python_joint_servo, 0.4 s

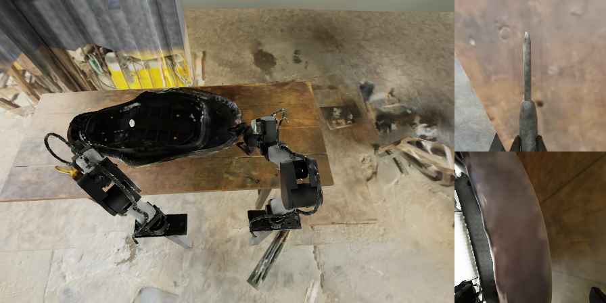R joints 4 83 36 5 -43 59, 334 -87 111, 48 73 -48, -29 -39 -87, 93. L joints 46 90 55 -48 -5 -25, 185 445 51, 2 15 -99, 95 -32 -3, 12. Camera -184 -27 989, 46 -2 -89, -5 -100 0
right.servo_j([0.078, 1.450, 0.630, 0.085, -0.756, 1.037])
right.gripper.move(0.093)
left.servo_j([0.801, 1.567, 0.952, -0.836, -0.095, -0.433])
left.gripper.move(0.012)

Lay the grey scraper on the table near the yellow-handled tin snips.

right.servo_j([0.110, 1.512, 0.638, 0.173, -0.719, 1.083])
left.servo_j([0.819, 1.597, 0.891, -0.727, -0.076, -0.414])
left.gripper.move(0.000)
